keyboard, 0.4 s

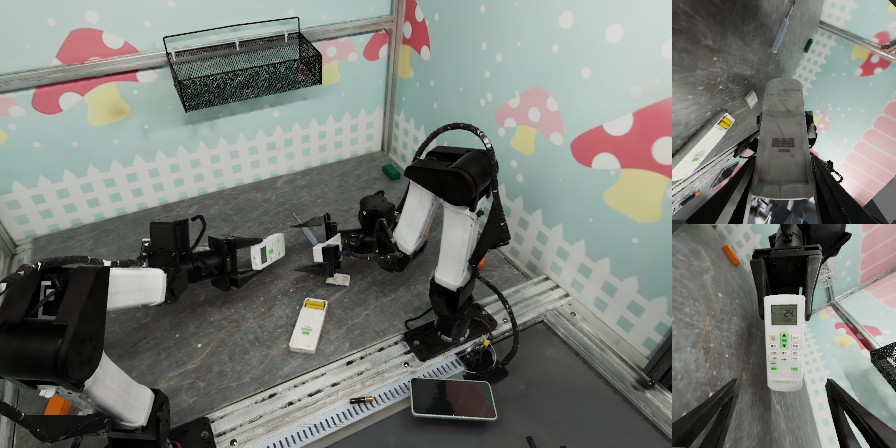R -86 630 706, -100 8 -4, -9 -86 51, 89. L -168 604 650, 77 31 56, -1 -87 49, 52. Camera 759, -1 63 78, 100 1 0

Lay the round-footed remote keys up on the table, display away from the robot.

R> a1 L> x40
